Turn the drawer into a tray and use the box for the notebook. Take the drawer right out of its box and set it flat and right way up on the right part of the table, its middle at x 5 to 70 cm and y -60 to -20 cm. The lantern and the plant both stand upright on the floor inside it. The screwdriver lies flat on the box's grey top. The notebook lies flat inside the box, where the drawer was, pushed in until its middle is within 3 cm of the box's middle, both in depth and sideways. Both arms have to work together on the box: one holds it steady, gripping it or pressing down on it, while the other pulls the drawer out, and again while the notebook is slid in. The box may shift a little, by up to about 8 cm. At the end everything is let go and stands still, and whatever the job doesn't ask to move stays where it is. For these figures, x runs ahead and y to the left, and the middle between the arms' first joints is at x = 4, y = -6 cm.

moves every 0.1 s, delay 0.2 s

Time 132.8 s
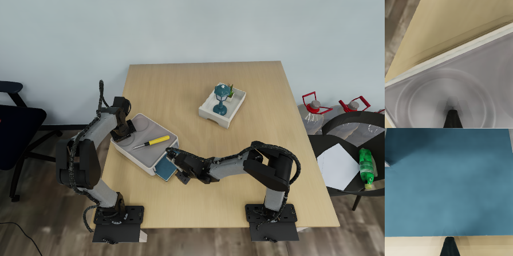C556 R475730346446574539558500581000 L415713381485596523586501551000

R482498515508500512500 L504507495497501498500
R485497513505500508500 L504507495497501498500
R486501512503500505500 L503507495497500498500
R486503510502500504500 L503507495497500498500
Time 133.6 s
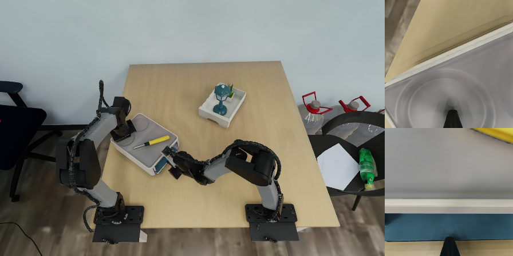C556 R463728355433556549559499581000 L415713381485596523586501551000

R495511505 L504507495497500498500
R496514504498500497500 L503507495497500498500
R500516501498499496500 L503507495497500498500
R504518498497499496500 L503507495497500498500
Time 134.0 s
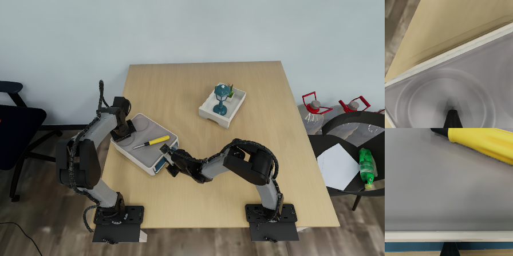C556 R460726357432553550559500581000 L415713381485596523586501551000

R507519497497499495500 L503507495497501498500
R507520496497499495500 L503507495497500498500
R507519496497499495500 L503507495497500498500
R507519496497499495500 L504507495497500498500
R506518496497499495500 L503507495497501498500
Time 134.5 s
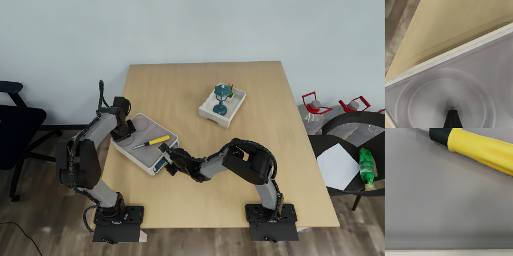C556 R459726358431552550559500581000 L415713381485596523586501551000

R506514496497499496500 L503507495497501498500
R506514497498499496500 L503507495497500498500
R506513497498500496500 L504507495497500498500
R506513497498500496500 L504507495497500498500
R506513497498500496500 L503507495497501498500
